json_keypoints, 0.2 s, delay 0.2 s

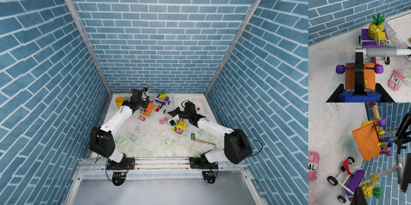R 336 -61 182, 44 79 -43, 32 31 90, 0. L 413 131 240, 71 -34 -62, -44 -90 0, 48. Camera -138 74 864, 65 -1 -76, -1 -100 1
{"right": {"points": [283.3, -155.7, 233.5, 333.1, -64.2, 173.2, 339.5, -58.0, 191.1]}, "left": {"points": [327.7, 172.3, 314.1, 397.8, 100.3, 240.2, 427.4, 161.4, 240.0]}}

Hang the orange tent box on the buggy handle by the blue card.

{"right": {"points": [283.3, -155.7, 233.7, 333.2, -64.2, 173.3, 339.6, -58.1, 191.2]}, "left": {"points": [333.8, 169.7, 304.1, 404.8, 104.0, 227.7, 429.5, 154.9, 227.8]}}
